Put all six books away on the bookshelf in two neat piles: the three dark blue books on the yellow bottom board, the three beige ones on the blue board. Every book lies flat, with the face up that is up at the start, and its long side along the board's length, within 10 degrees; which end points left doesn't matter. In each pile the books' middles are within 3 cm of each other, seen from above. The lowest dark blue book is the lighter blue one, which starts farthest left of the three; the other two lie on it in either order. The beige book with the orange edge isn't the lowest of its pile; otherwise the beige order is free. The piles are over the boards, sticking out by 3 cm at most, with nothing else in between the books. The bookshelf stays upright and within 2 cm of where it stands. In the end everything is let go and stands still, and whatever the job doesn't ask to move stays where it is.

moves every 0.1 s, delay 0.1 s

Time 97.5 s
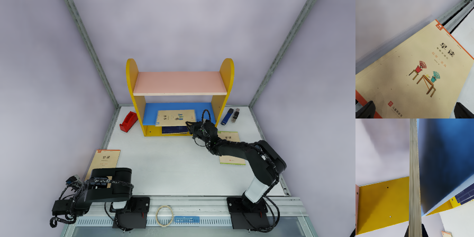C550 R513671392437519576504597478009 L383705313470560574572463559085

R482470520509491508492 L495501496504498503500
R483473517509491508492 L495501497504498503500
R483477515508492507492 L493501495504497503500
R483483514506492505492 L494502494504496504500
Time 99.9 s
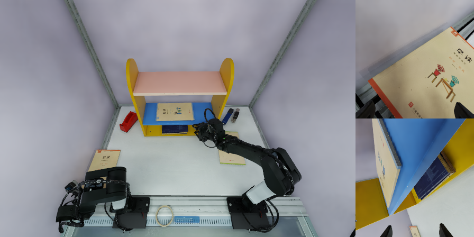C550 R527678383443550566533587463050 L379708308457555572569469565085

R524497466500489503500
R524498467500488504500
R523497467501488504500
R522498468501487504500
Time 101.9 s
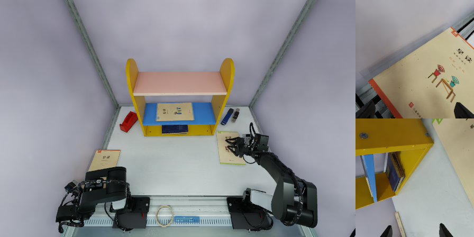C550 R575688363439551560536586463050 L379708308457555572569469565085

R491496487501492506500
R488495488501492506500
R486493490502492506500
R484492491502492506500
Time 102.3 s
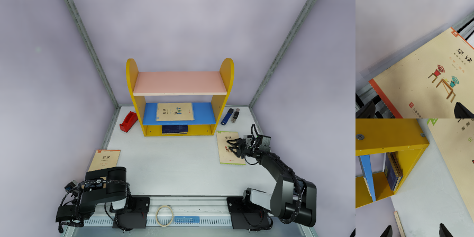C550 R577689362439552559536586463050 L379708308457555572569469565085

R484492492502492506500
R485492492502493506500
R485491492502493506500
R487492493501494505500
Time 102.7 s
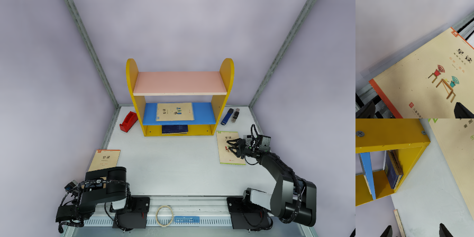C550 R577689362437551559536586464050 L379708308457555572569469565085

R490494494501495504500
R492495495501497503500
R495496497
R497498499
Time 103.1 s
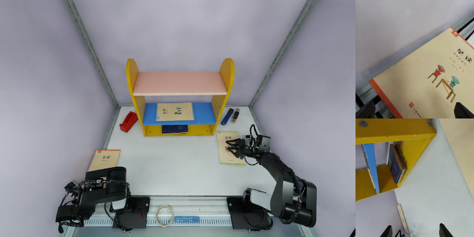C550 R574687360433548556534588466050 L379708308457555572569469565085

hold
hold
R501501501
R501501501
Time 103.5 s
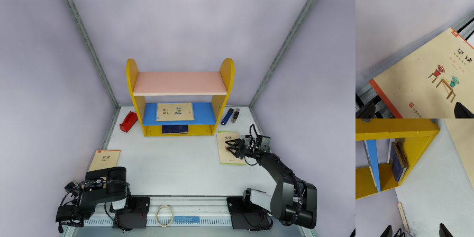C550 R574687360432547556534588467050 L379708308457555572569469565085

R502501501
R502501501
R501501501
R501501501
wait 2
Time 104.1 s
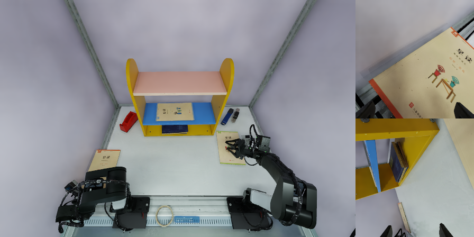C550 R574687360432547556533588467050 L379708308457555572569469565085

R508497498500499499500 L496506497499498501500
R515493494501497499500 L492513494498495503500
R527492491501496499500 L495516496498495502500
R534490490503495499500 L500517498498496501500
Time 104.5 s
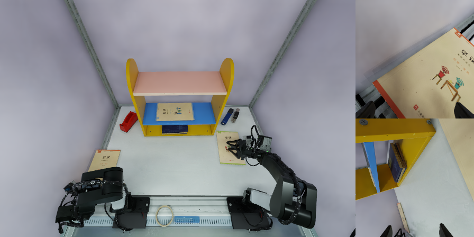C550 R577687359433548556534588466050 L377710308455554571569470566085

R536497488503494499500 L501513500499497501500
R534503485503494499500 L501511501
R531506485503494500500 L502510502
R528509487503494500500 L502508502499498500500
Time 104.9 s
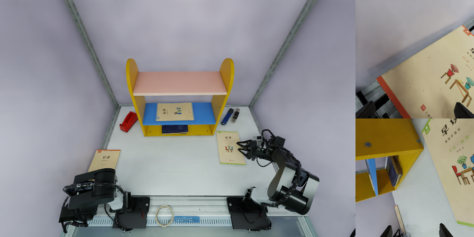C550 R592688358435549558536587466050 L376713307452554569567471569085

R528512490503495500500 L503508504
R528515491503496500500 L504508506
R521510493503496500500 L506508505499499498500
R519514495503497500500 L506507506499498497500
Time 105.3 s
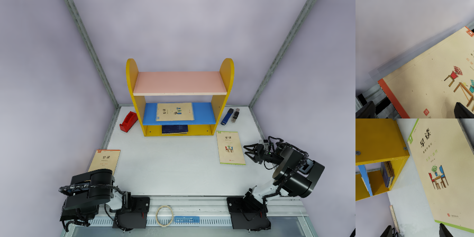C550 R603695356435550557537587467050 L375714307451553569567472569085

R520518496502498500500 L507508507500497496500
R523524496 L507508508500497496500
R520529496500500501500 L506507512500497496500
R515531496500500500500 L506506516500497496500
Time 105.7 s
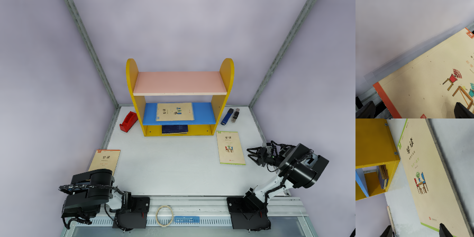C550 R610702355435549558537587468050 L375714309450553568566472570085

R506526496499500501500 L506506521499498497500
R501522496 L504505522500497498500
R497517496 L504504524500497498500
R495514495498499503500 L503504524500497498500
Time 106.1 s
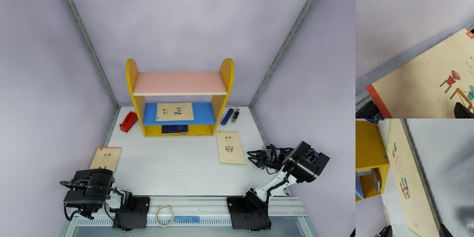C550 R613711354435549558537587468050 L375715317451554568566472570085

R496512496498500503500 L501502526500497498500
R495512496498500503500 L500501528501497498500
R492508498499500502500 L500501532501499499500
R488504500 L498500535501501500500
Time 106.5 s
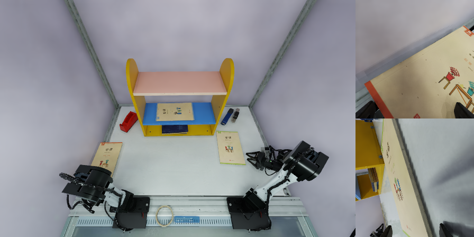C550 R613714354436549559537587468050 L376716326453555569567471569085

R485502499499500502500 L499499537500504500500
R482501498 L501498537500506500500
R476501494 L504498536500507500500
R471501492497500500500 L508502535499508499500
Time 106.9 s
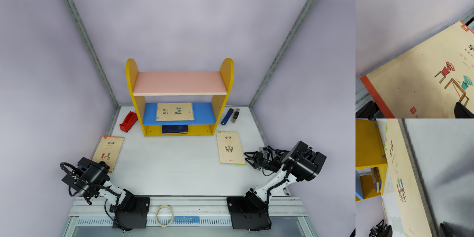C550 R609714355435546561536588471050 L376715339458555572572471563085

R468501490497501501500 L510504531499507498500
R467501491497501502500 L511504527499507498500
R471501495497501502500 L509502515499505498500
R473501498497502501500 L509499507500504499500
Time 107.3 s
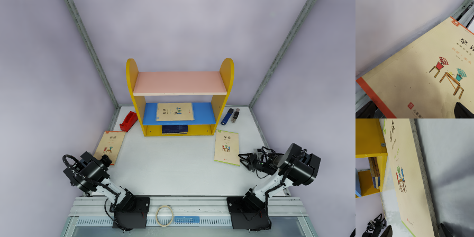C550 R599714352435547560537588471050 L378715349465555576577471557085

R475501499497502501500 L510498498499503497500
R478501500496503501500 L512496493499503497500
R481501502496503501500 L513486491499504496500
R482501503497503500500 L514478490498505497500
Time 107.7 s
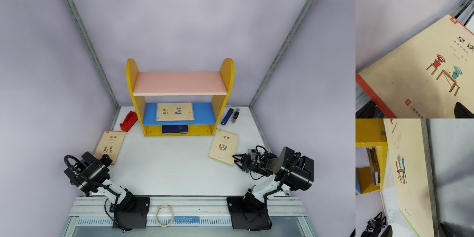C550 R589714351435547559536588470050 L379714349467556576577470556085

R483501503497503500500 L517478501497509497500
R483501504498503500500 L518482514495513497500
R484501505498504500500 L519492525493516495500
R484501505498504500500 L522499529492517494500
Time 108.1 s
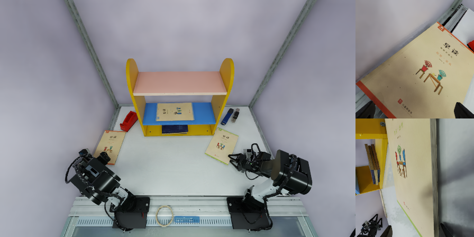C550 R583714351434547559536588470050 L380705350472556578580469551085

R484500505498504500500 L522500531492517495500
R484500506498504500500 L521503531491517496500
R483501504498504500500 L521504532491517496500
R482501503497503501500 L520503532492518497500
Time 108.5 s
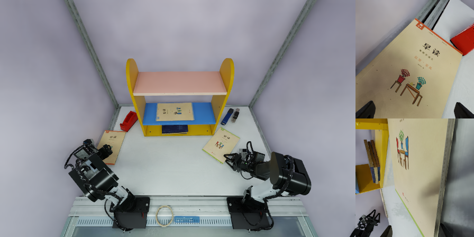C550 R576714351434547559536588469050 L384702361487562577586469540085

R488500498496502501500 L520505531492518497500
R495500493495501501500 L520507530492518498500
R502496491495502501500 L521509528492518498500
R504493490495501501500 L521510527492518498500
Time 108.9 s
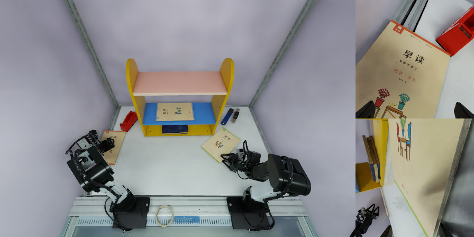C550 R571713351434548558535588468050 L387702373500567574591469527085

R505485490496500501500 L519512524492518499500
R506479490497498501500 L518513522492518499500
R512478504498494500500 L515513516493517499500
R517481516497491500500 L513513512493515499500
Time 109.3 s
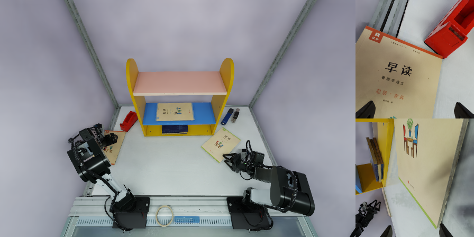C550 R574708350435548559535588467050 L389704382511572569594470515085

R512491512496491500500 L511510505495511499500
R511496512495491501500 L512509501496508499500
R512496513496491501500 L512508498497507499500
R519494523496491501500 L511508500498506499500
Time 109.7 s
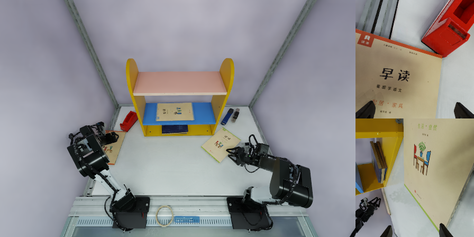C550 R580705357433551553539586467050 L390706384517574565595471509085

R523492528498491500500 L509506502499505499500
R522493527498491501500 L508504502500505500500
R521495525497491502500 L507501503500504500500
R512496512496493502500 L507501503500504500500
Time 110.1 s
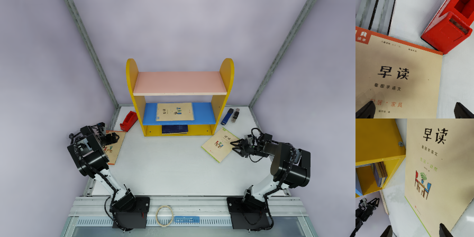C550 R589703369431554548543584468050 L390708384518575564595471508085

R512497512496493502500 L507501503500504500500
R515498515496493502500 L508502502500504499500
R522500524495492502500 L508503502500503499500
R526501527495492501500 L507502502500503499500
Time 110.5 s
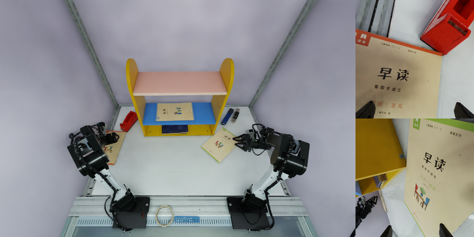C550 R595703377428555543546584470050 L390707385518575564595471507085

R524502524494491501500 L505501501
R522504520493490501500 L503501500
R518507515494491501500
R513507509494493501500
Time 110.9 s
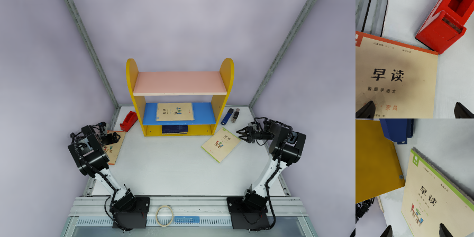C550 R605703390427556538550583474050 L392708385520575563595470505085

R509506504495494501500
R507505503495495501500
R507504503496496501500
R506505501496497502500
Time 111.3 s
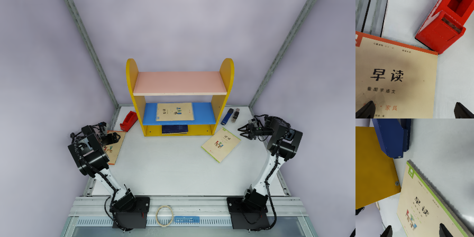C550 R609705396426558534553582477050 L392708385520575563595470505085

R505504499495497502500
R504504499495498502500
R504504499496498502500
R503504497496498502500
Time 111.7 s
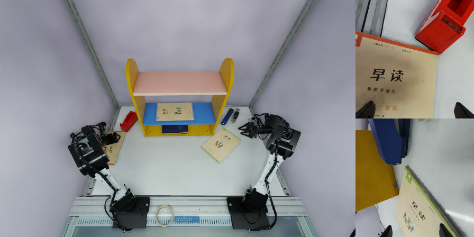C550 R611706399425558532554581478050 L392708385520575563595470505085

R503504497496498502500
R503504497496499502500
R502503495496499503500
R501503494495499503500
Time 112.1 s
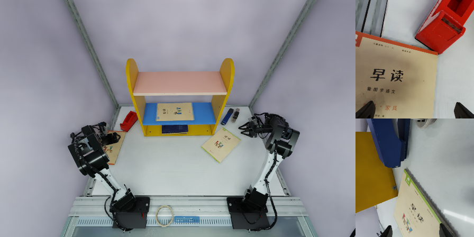C550 R612706400425559532555581479050 L392708385520575563595470505085

R501503494495500503500
R500503494496500503500
R500503493496500502500
R500502493496500502500
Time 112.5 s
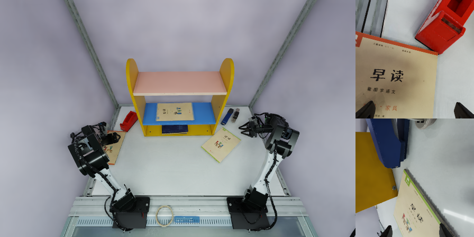C550 R612706400425558531555581479050 L392708385520575563595470505085

R500502494496500502500
R500502495497500502500
R499501498
R499500499
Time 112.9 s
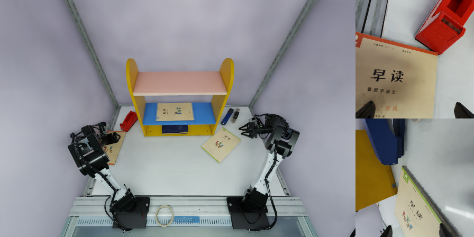C550 R612707398424558529553581476050 L392708385520575563595471504085

hold
hold
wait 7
R499493504503503502500 L507497497500499499465
R498487507506507504500 L515494495501498497465
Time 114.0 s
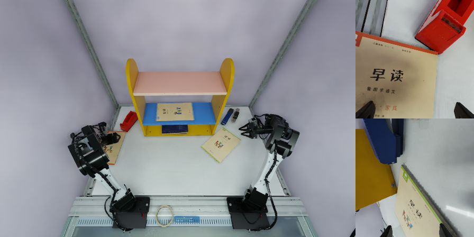C550 R612707398424558529553581476050 L392708385520575563595470505076

R496486507507511507500 L524491493501497496482
R496481508509514509500 L526483495503496496500
R499481509510513507500 L529477498504495496500
R501486509510512506500 L532477497504494495500
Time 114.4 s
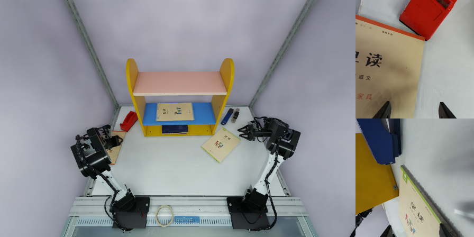C550 R609709397423553536545585472050 L401710381524575561593465507050

R504488510509509504500 L524482498503494496500
R503496507506506503500 L525484497503493495500
R503501506504503502500 L526485496502493495500
R502506502502501502500 L532486494502493495500
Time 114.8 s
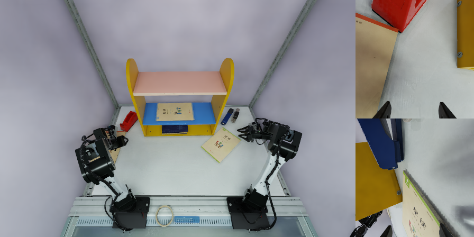C550 R609710398425549544540587472050 L413708379527573562590458509050

R501507500 L533485495502493496500
R500509499 L532485495502492496500
R499510499 L531486495502491495500
R499511499 L532487496502491495500
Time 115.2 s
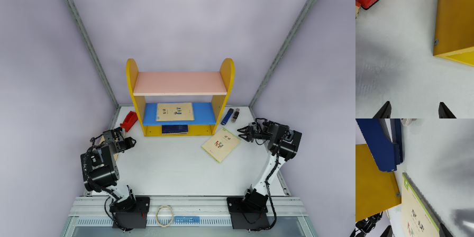C550 R609711398425549544541587473050 L427706375532572562587452511050

R499511499 L532488496502491495500
R499512499 L532488497502491495500
R497509497 L531488497502490495500
R495506496501501502500 L531488498502490495500
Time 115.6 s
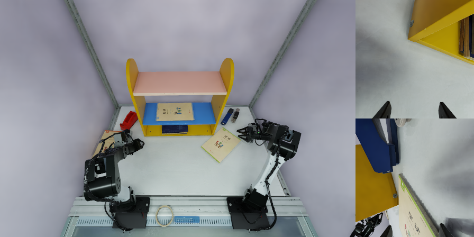C550 R609713398425549545541587473050 L441706371535571561583446514050

R494503496 L530488498502490495500
R493501494502501501500 L530488498502490494500
R493501491 L531488499503489494500
R493501489499500498500 L531488500503489494500
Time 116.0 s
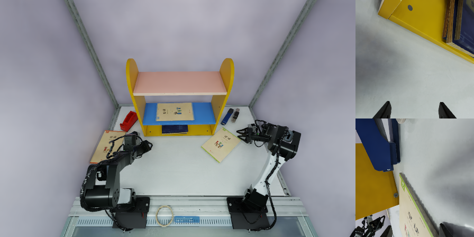C550 R608714397424545547538589476050 L455705367539570560579441517050

R493501485 L531488500503489494500
R492501480 L531487501503489493500
R491501475498501498500 L531487501503489493500
R490501475 L532487502503489492500
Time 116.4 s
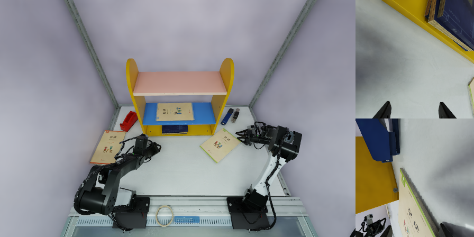C550 R606714393424545547538589476050 L470705363542569559575437520050

R489501476 L532487504503489492500
R488501477 L533488505503489492500
R492501484 L520491508503489494500
R489501485 L522489509503490494500
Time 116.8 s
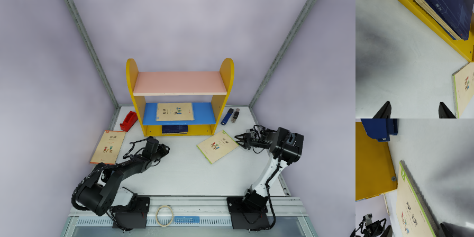C550 R602714386424545547538589476050 L483705360546567558570432522050

R487501485 L527484511504490492500
R483501481 L536482509504491491500
R485501485 L530480512505492491500
R483501487 L529481512504491491500
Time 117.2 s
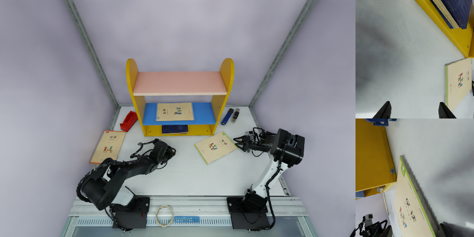C550 R599714381425545547538589476050 L493705357548566557566429526050

R481501487 L532484509503491490500
R477501484 L540486505502492489500
R482501488 L530486507502493491500
R484501490 L529485509502492490500
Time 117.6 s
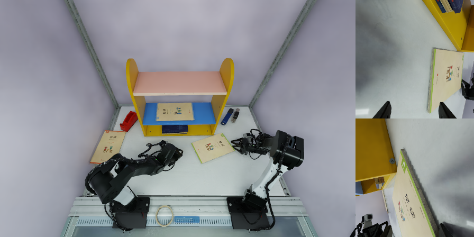C550 R593714376424546547539589476050 L505706355552564556561426528050

R484501492 L533485509501492488500
R480501489 L541488505500492487500
R483501491 L533488505501493489500
R483501492498502498500 L532489505499493488500
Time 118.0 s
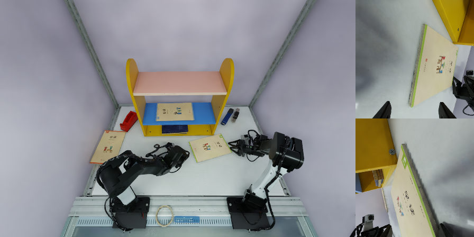C550 R588714373424546547539589476050 L515707352556562554554423532050

R483501493498502498500 L534491505498493486500
R480501491498502498500 L539495503497495486500
R476501492 L527494504499496490500
R474501493 L514491508501496494500
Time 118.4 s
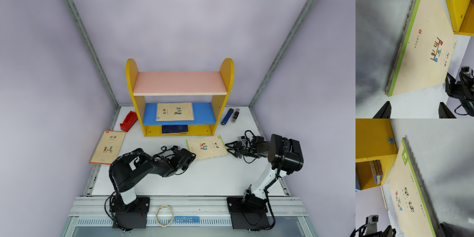C550 R582714370424547546539588475050 L525709350561561551547421538050

R472501493 L506487511503496496500
R472501494 L505487511503496497500
R477501494498503500500 L505487511503497497500
R481501493497502500500 L504488510503497497500
